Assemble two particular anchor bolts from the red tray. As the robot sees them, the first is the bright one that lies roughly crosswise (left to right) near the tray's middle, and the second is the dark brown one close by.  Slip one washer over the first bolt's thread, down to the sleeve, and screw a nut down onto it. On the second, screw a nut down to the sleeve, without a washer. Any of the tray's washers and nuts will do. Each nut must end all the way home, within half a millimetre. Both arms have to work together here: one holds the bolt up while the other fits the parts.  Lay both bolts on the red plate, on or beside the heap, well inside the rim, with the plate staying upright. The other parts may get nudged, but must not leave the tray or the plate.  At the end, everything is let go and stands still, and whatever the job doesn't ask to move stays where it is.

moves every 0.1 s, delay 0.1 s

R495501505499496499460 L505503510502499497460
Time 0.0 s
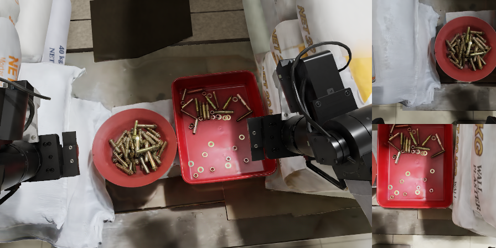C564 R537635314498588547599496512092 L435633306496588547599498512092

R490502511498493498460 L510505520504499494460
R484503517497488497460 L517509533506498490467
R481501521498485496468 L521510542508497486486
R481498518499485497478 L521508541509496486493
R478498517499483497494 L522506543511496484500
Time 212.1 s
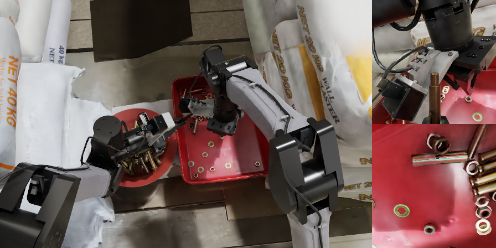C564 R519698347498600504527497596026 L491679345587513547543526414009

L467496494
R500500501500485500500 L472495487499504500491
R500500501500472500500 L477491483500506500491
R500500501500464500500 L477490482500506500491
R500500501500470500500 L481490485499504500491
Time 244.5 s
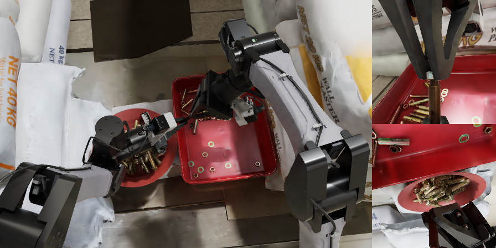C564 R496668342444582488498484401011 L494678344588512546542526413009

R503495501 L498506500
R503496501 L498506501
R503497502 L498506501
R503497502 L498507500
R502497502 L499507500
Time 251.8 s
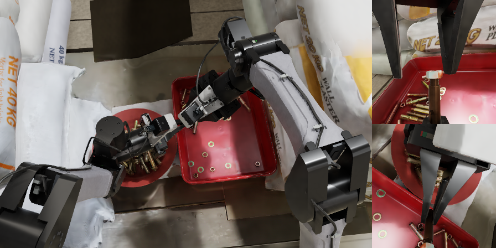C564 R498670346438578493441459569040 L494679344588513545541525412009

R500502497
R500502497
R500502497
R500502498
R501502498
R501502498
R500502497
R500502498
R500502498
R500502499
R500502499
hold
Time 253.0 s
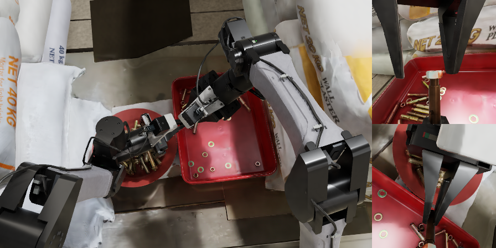C564 R498670345438578492440459569040 L494679344588513545541525412009

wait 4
R500503498
R501505497
R501505498
hold
R499496503
R499496504
R499496504
R499496504503500501500
R499496504
R499496504
R499496503
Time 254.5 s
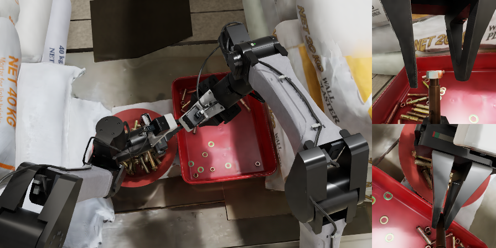C564 R499672344439578490440462570040 L494679344588513545541525412009

R499496502
R499496501
R499497500
hold
hold
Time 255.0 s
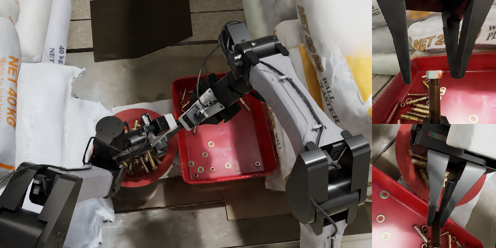C564 R498671344438578492440460569040 L494680344588513545541525412009

hold
hold
R500500500499500500460
R500500500499501500460
R500500500499501500484
R500500499499500500489
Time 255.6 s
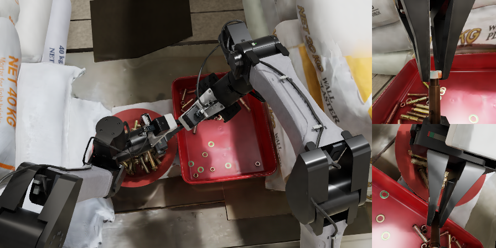C564 R498671344438578492440460569012 L494680344588513545541525412009

R499502500499501500489
R498503500499502500489
R498504500494508500490
R498504500490514499490
R499504501478530498490
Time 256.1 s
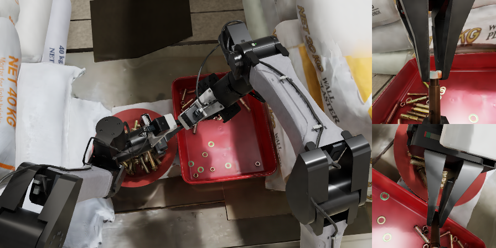C564 R498672344438578492442461572012 L494680344588513545541525412009

R499504501467544497490
R499504501459555497490
R499504501455560496490
R499504502453563496490
R499504502453564496490
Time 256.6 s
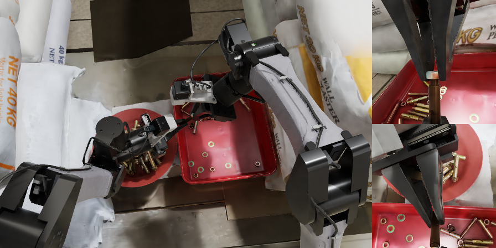C564 R499672344438578495484494599012 L494680344588513546542525413009

R499504502452565496490
R500504502452565496490
R500505502451565495490
R501505502451565495490
R501505502451565495490
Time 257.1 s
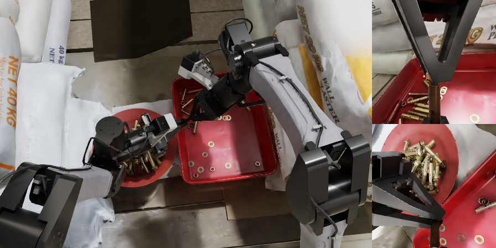C564 R499672341441581496562548562012 L494680344588513546542526413009

R501505503452565495490
R501506503452565495490
R501506502451565494490
R501506502451565494490
R502507502451565494490
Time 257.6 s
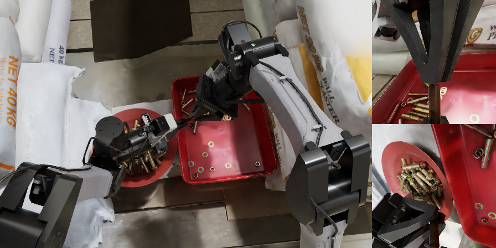C564 R498671340443582494580552470012 L494680344588513546542526413009

R502507503452565494490
R502507502452565494490
R502507502451565494490
R502507501451565494490
R502507501465548495490
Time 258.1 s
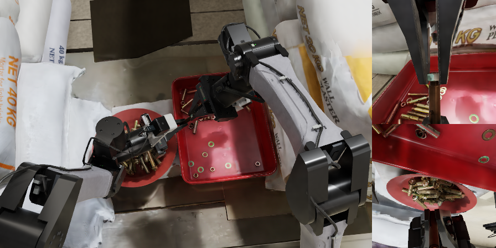C564 R496670340443582490529508405012 L494680344588513546541525413009

R502507502478530496490
R503506502489515497490
R503506502494508497490
R503506501497504497490
R502506501498502497490
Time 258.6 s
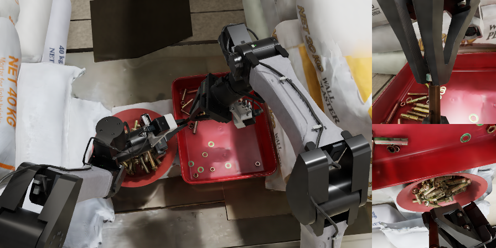C564 R496670341442581489497484401012 L494680344588513546541525413009

R503506501
R503506502
R503506502
R502505501
R502505501
R502505501
R502505502
R502505501
R502504501
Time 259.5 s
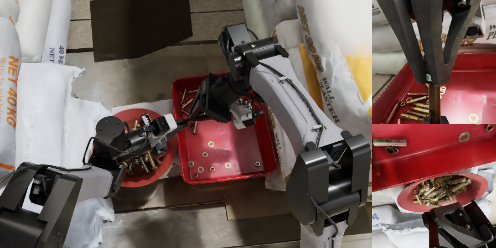C564 R496670341442581489496483402011 L494680344588513546541525413009

R502504501
R501504501
R500504500
R500504499
R501503499 L500498500
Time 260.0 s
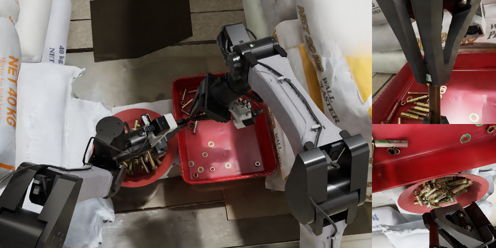C564 R495670342443582489496483401012 L494680344588513546542525413009

R501502499 L500497500
R500502499 L500497500
R500502499 L501497500
L501497500
L500497500
R502497499500500500524 L500497500
R503493499500500500524 L500497500
R503493499500500500519 L500497500
R502489498
R500486499514481505500 L499503499
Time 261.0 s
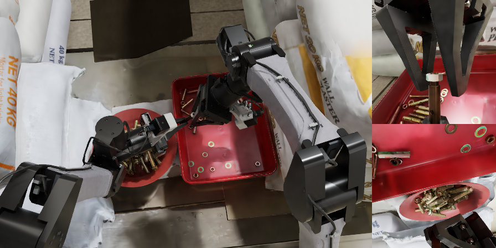C564 R497673342447584488495483402034 L494679344588512546542526413009

R499486499528462507500 L499504499
R497486499539446508500 L499504500
R497486499544439509500 L499504500
R496486499547435509500 L499503500
R496486499548433509500 L499503500
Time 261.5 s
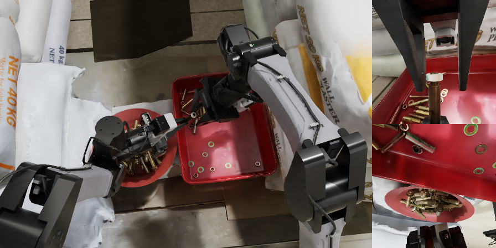C564 R498673341449585490536511407034 L494679344588512546541527413009

R496486499549432509500 L499503500
R496486499550431510500 L499503500
R495486499550430510500 L499503500
R495487499550430510500 L499503501
R495487499551430510500 L498502503499497501491
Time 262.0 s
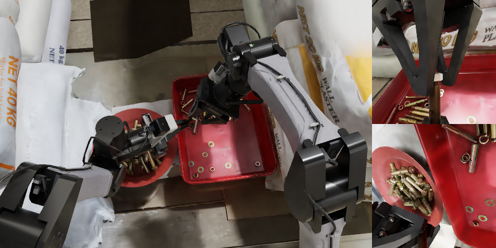C564 R500674340448585495585551489034 L495679343589512543539526412009

R495488499550430510500 L497501504500497501491
R495488499550430509500 L498500504501497500491
R495488498550430509500 L498499502
R495488498550430509500
R494488499550430510500
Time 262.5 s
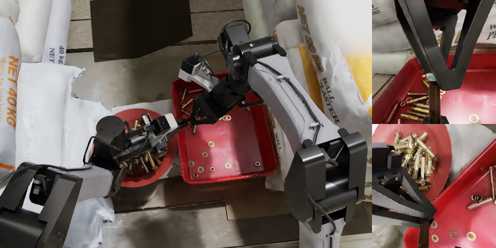C564 R501675342445583496557541572034 L494680344588513545541525413009

R494488498550429510500 L501499498
R494488498550429510500 L501499498
R494488498550429510500 L501499498
R493488498550430510500 L501500498
R493488498536449509500 L501501498
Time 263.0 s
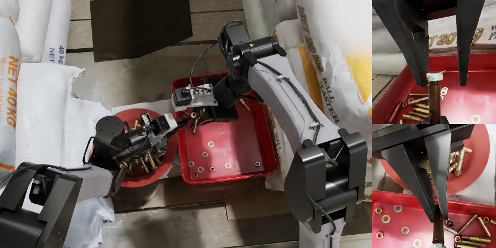C564 R501675344442581494468485594034 L494679344588513546542526413009

R493488498522468508500 L501501498
R493488498512483508500 L500502498
R493487498506491507500 L500502498
R493488498503496507500 L500502498
R493487498502498507500 L500502499
